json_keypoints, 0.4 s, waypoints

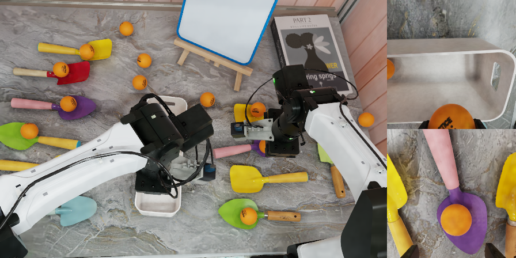R 288 -269 80, 9 0 -100, 99 -6 9, 57. L 189 8 136, 0 1 -100, -100 10 1, 39. Camera -4 0 856, 38 -10 -92, -4 -100 9
{"right": {"points": [277.3, -269.5, 199.4, 249.4, -266.8, 76.6, 326.0, -271.2, 83.2]}, "left": {"points": [189.9, 6.5, 255.7, 160.2, 10.6, 135.9, 218.5, 5.0, 135.6]}}

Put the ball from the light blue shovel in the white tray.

{"right": {"points": [280.3, -272.3, 179.5, 252.8, -269.8, 56.5, 329.9, -274.2, 63.6]}, "left": {"points": [191.8, 3.0, 233.5, 163.6, 6.4, 113.7, 218.0, 1.1, 113.2]}}
